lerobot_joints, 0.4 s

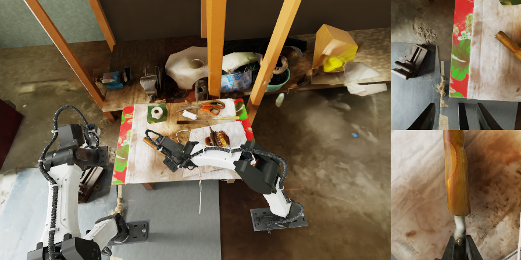R joints 59 120 84 -27 7 14, 275 100 31, 34 32 -89, 68 -73 0, 13. L joints 12 66 61 -62 4 11, 256 351 173, 41 1 -91, 1 -100 -1, 50. Camera -85 8 904, 50 -2 -87, -9 -100 -3
{"right_j1.pos": 58.8, "right_j2.pos": 119.8, "right_j3.pos": 83.8, "right_j4.pos": -27.2, "right_j5.pos": 7.0, "right_j6.pos": 13.9, "right_grip.pos": 14, "left_j1.pos": 12.0, "left_j2.pos": 66.0, "left_j3.pos": 61.3, "left_j4.pos": -61.5, "left_j5.pos": 4.5, "left_j6.pos": 10.6, "left_grip.pos": 53}

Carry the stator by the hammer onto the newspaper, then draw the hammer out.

{"right_j1.pos": 59.4, "right_j2.pos": 121.9, "right_j3.pos": 82.4, "right_j4.pos": -19.1, "right_j5.pos": 10.0, "right_j6.pos": 14.7, "right_grip.pos": 0, "left_j1.pos": 12.0, "left_j2.pos": 66.0, "left_j3.pos": 61.3, "left_j4.pos": -61.5, "left_j5.pos": 4.5, "left_j6.pos": 10.6, "left_grip.pos": 53}
